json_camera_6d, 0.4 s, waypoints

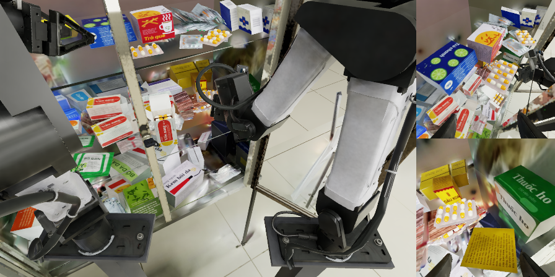R 67 -101 685, 0 -34 94, 99 14 5, 71. L -238 -186 412, 53 -20 82, 82 38 -43, 65. Camera 482, 0 -72 -70
{"right": {"position": [0.067, -0.101, 0.685], "rotation": [0.145, -0.931, -0.336, 0.989, 0.136, 0.051], "gripper": 0.071}, "left": {"position": [-0.238, -0.186, 0.412], "rotation": [0.227, -0.903, -0.366, 0.816, 0.381, -0.434], "gripper": 0.065}}

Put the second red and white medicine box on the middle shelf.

{"right": {"position": [0.035, -0.129, 0.666], "rotation": [0.007, -0.893, -0.450, 0.982, -0.078, 0.170], "gripper": 0.072}, "left": {"position": [-0.237, -0.186, 0.412], "rotation": [0.226, -0.902, -0.368, 0.815, 0.382, -0.435], "gripper": 0.065}}
